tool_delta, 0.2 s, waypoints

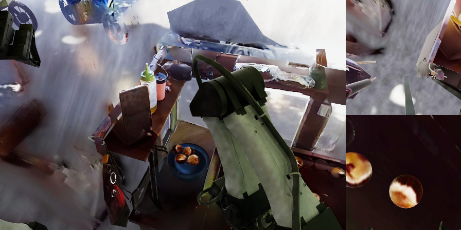R 189 747 284, 27 95 16, 45 2 -89, 57. L -295 238 388, -2 88 47, 100 1 2, 92. Camera 542, -2 70 72, 100 3 0

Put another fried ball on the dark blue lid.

R507500499500503502501 L500500500500500500500
